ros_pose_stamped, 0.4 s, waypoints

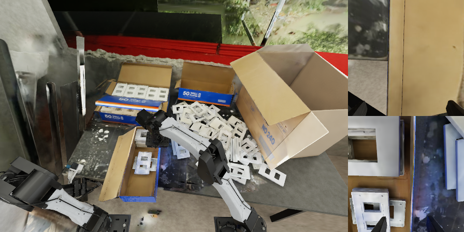R 326 81 101, 16 3 -99, -1 -100 -4, 47. L 138 353 48, 37 -75 -55, 0 -59 80, 89. Camera -104 18 841, 65 -1 -76, 2 -100 3
right_pose: {position: {x: 0.3261, y: 0.0813, z: 0.1010}, orientation: {x: -0.997, y: 0.007, z: -0.081, w: 0.017}}
right_gripper: {position: 0.0469}
left_pose: {position: {x: 0.1376, y: 0.3529, z: 0.0478}, orientation: {x: 0.877, y: 0.086, z: 0.166, w: 0.442}}
left_gripper: {position: 0.0889}

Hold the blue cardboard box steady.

right_pose: {position: {x: 0.3263, y: 0.0747, z: 0.0880}, orientation: {x: -0.997, y: 0.011, z: -0.082, w: -0.002}}
right_gripper: {position: 0.0455}
left_pose: {position: {x: 0.1374, y: 0.3392, z: 0.0444}, orientation: {x: 0.857, y: 0.101, z: 0.168, w: 0.477}}
left_gripper: {position: 0.0898}
